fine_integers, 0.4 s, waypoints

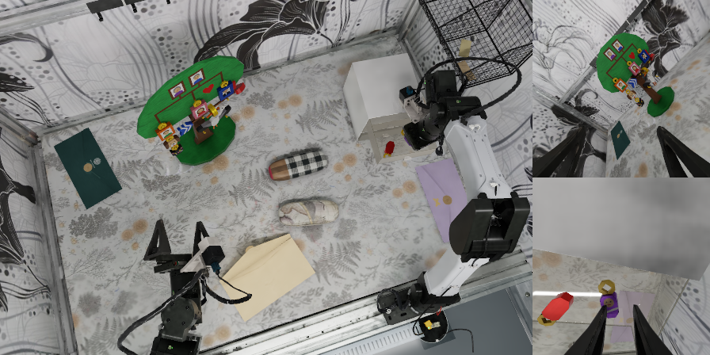R 378 -423 125, 14 -10 -98, 10 -99 11, 35. L 307 194 264, 98 -18 -1, -13 -69 -72, 91. Camera 116 69 1112, 27 -9 -96, -31 -95 0
37844,-42254,12542,30223,1694,2110,3491,30682,19401,26400,-17380,9249,-18616,9103

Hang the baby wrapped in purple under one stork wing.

38237,-39048,12886,30146,3449,1836,3444,30682,19401,26401,-17402,9253,-18603,9176
